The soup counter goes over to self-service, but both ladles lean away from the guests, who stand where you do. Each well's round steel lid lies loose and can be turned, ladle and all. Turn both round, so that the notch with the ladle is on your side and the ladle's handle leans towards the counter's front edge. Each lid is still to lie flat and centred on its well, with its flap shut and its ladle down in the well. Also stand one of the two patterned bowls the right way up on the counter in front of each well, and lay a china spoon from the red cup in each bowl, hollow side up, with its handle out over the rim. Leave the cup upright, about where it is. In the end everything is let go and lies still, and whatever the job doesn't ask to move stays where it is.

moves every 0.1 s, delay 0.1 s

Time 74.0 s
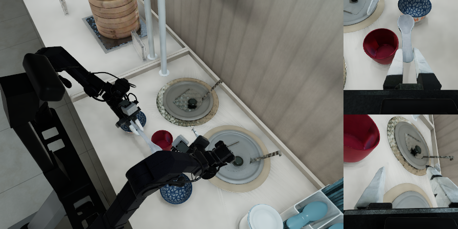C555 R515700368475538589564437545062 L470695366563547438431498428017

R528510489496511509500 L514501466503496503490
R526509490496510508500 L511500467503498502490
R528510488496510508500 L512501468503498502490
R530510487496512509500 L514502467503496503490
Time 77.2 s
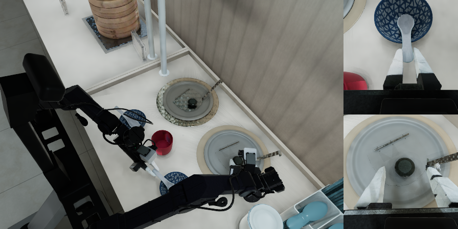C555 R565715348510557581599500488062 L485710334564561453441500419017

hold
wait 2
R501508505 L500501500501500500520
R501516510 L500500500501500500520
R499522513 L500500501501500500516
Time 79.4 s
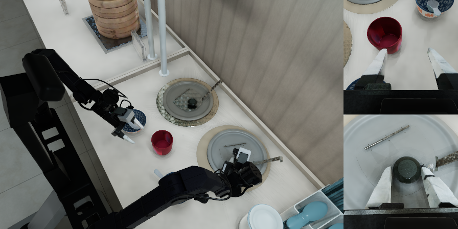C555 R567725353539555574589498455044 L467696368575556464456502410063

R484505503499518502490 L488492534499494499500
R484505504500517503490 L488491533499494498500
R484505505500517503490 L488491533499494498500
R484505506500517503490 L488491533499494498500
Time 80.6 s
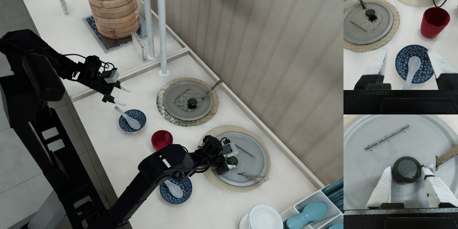C555 R560725352581555518522499403044 L454686406585549483480501402063

R489506514500515503490 L487492533500495498500
R490507514500515503490 L487492534500494498500
R490507514500516502490 L488491533500494498500
R490508515500516502490 L488492533500494498500
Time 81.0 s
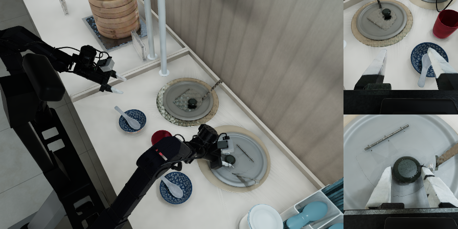C555 R558725353583556495495499400044 L450683419588547489487501401063

R491508515500516502490 L487492533500494498500
R493508514500508502490 L491496520500496499500
R495508513500505502490 L492496518500497499500
R495507509500508502490 L492496518500497499500
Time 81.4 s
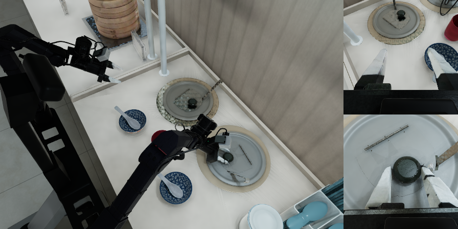C555 R556725356580556478474500403044 L446680430590544495494501400063

R496507507500508502490 L492495521500496499500
R497507506500504502490 L495497511
R498507505500502502490 L495498510500498500500
R497507505500503502490 L495497510
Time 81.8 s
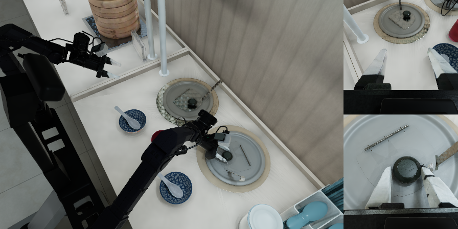C555 R556725357577556471464500407043 L444679436590543498497500400063

R497506504500503501490 L496496510501498499500
R498506504499502501490 L497497509
R498506503499502502490 L497497508
R498506503500502502490 L497497508500499499500
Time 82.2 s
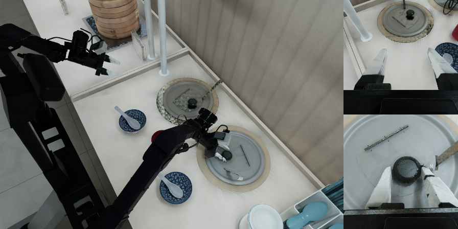C555 R556725358576556467460500408043 L443679439590543499499500400063

R498506502500502501490 L497496508
R498506502499502501490 L497496506500499499500
R498506502 L498497504
R498507502 L499498501
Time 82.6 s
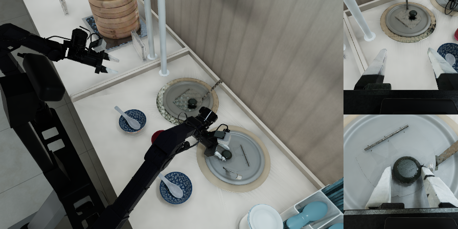C555 R556725359575556464457500410043 L442678442590543501501500400063

R498506501
R498506501
R498505501
R499505501
R499504501
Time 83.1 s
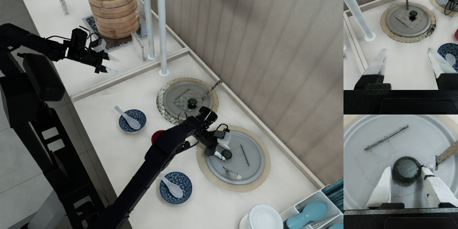C555 R556725359575556464456500410043 L442678442590543501501500400063

R499503501
R499503501
R499503501
R499503501
R499503501
R499503500
R499503501
R499503500
R499503500
R499503500
R498503500500500501520
R498503500500500501520
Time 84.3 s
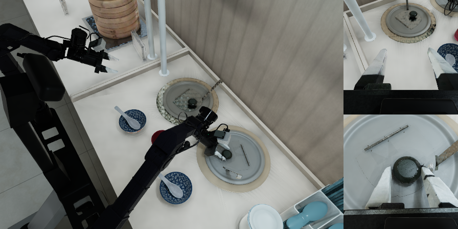C555 R556726359575556465457501410046 L442678442591542501501500400063

R500499499499500500513
R501499496
R501499496
R500499497
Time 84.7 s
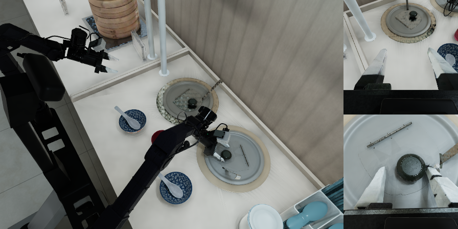C555 R555726360575557465458500409061 L442678442591542501501500400063

R501499498500496499500
R501498499500491499500
R501498498501488499500
R501497498501487499500
R501497497501485499500
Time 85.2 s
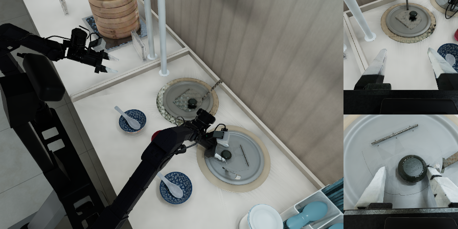C555 R556727361580555475471500404061 L442678442591542501501500400063

R501496497501484498500
R501496496501484498500
R502496496501483498500
R503495496501483498500
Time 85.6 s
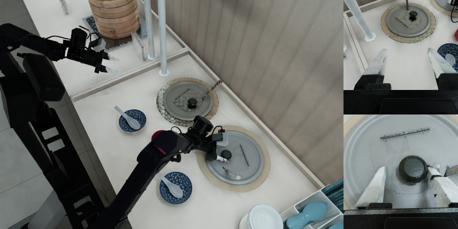C555 R556726361584554496495500400062 L442678442591542501501500400063

R503495495501484498500
R503495495501484498500
R504494495501484497500
R504494495501492498468
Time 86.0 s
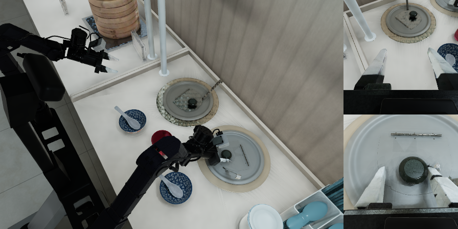C555 R556726362583552518522500402062 L442678442591542501501500400063

R504495494501500498468
R503494498500501498481
R502495500500500499487
R502495500500500499487
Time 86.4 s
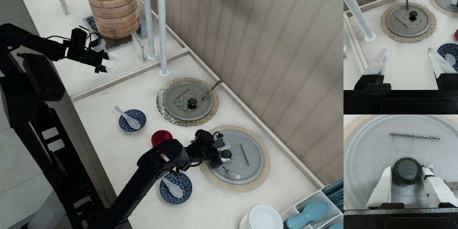C555 R556726360583552522525500403044 L442678442591542501501500400063

R502495500500500499487
R501496502501508499490
R501498504500515499490
R500501508500517499490
R500502510500516499490
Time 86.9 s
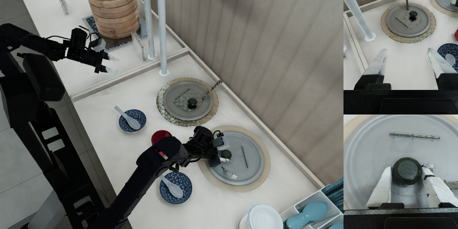C555 R556726360585552510511500401044 L442678442591542501501500400063

R500502510500516500490
R500502510500517500490
R500502510500516500490
R501502510499515500490
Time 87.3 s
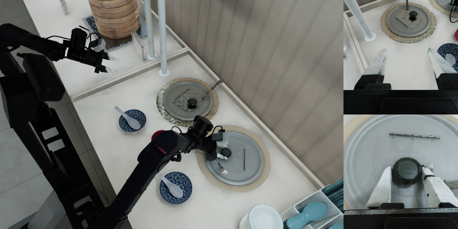C555 R556726361585552488486500401044 L442678442591542501501500400063

R501502509499514500490
R502502509500512499490
R502502508500510499490
R502502507499509500490
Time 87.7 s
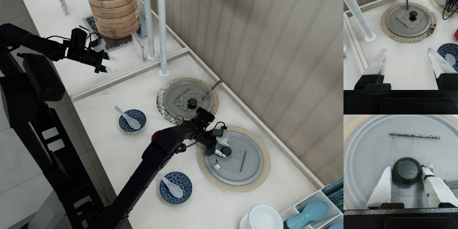C555 R557726363580552471466500406044 L442678442591542501501500400063

R502502507500505500490
R502503506
R501501504
R500500503
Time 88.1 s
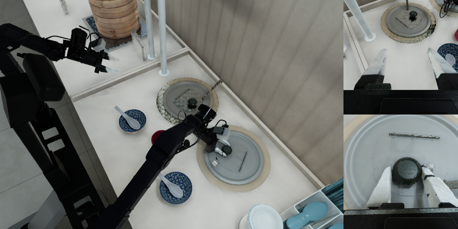C555 R557726364578552465459500409044 L442678442591542501501500400063

R501500503
R501499503
R500500503
R500500502
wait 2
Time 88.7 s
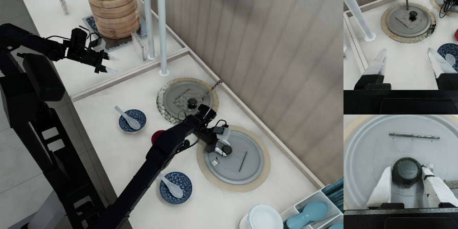C555 R557726364578552465459500409044 L442678442591542501501500400063

R499500501500500500520
R499500501500500500520
R500500501500500500514
hold
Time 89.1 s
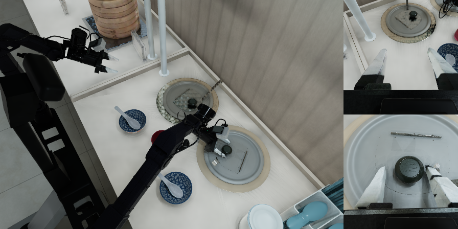C555 R557726365579551466460500408061 L442678442591542501501500400063

R501500498
R501500498
R501500498
R496484501500496499500
R491469505500492499500
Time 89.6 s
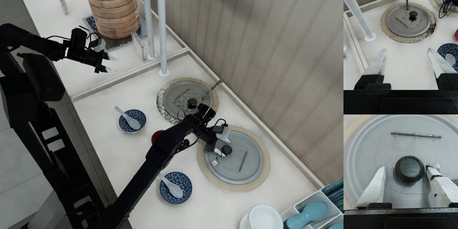C555 R557726365579551466461499408062 L442678442591542501501500400063

R488461509501489499500
R488456516504487497500
R488464519505485497500
R487472520504483498500
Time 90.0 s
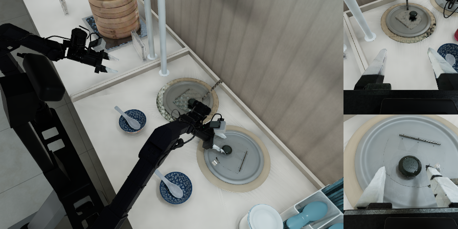C555 R553719369582552478477497403062 L442678442591542501501500400063

R486480522503482498500
R486486523503482498500
R486489524503481498500
R486490523502481499500
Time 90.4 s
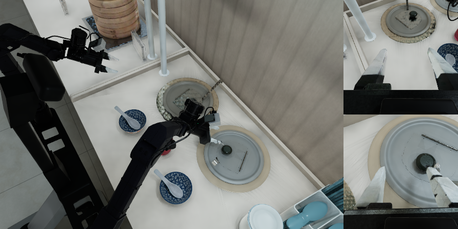C555 R548716377585553501503498400062 L442678442591542501501500400063

R487490522502481499500
R487490523503481498500
R487490522503481498500
R487492522502481499500
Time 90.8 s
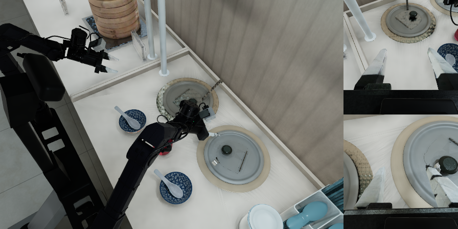C555 R543716387581553526531498405062 L442678442591542501501500400063

R488491522502482499500
R488491523502482499500
R488492523502481499500
R488493522502481498500
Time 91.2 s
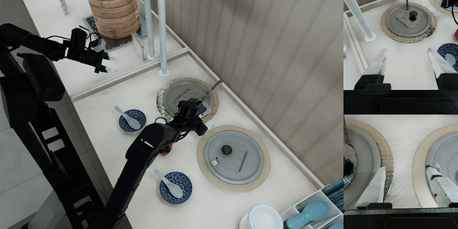C555 R538716396570553548557499418062 L442678442591542501501500400063

R489493521502482498500
R490495521501482499500
R490496522501482499500
R492495522502483499500
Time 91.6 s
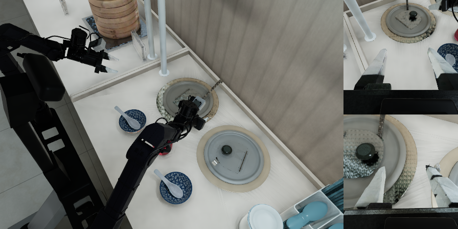C555 R531715406553553566578500438062 L442678442591542501501500400063

R492496521501482499500
R493497520501482499500
R499496512501491499500
R500497510501492499500
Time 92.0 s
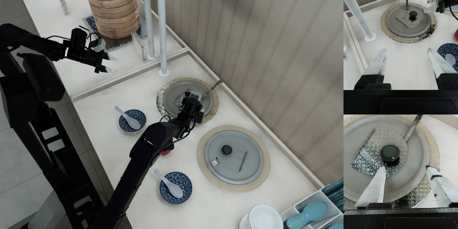C555 R526715414534552578592500460062 L442678442591542501501500400063

R496496513501489499500
R497496513501490499500
R501496507501495499500
R501497506501496500500
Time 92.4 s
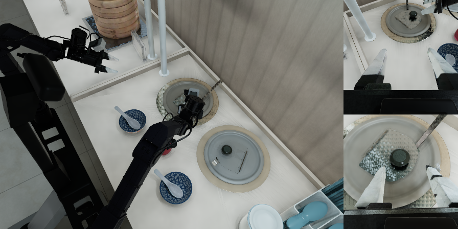C555 R523716419523552582596500473062 L442678442591542501501500400063

R500496506500495499500
R500495507501495499500
R500495507501495499500
R500496507501494499500
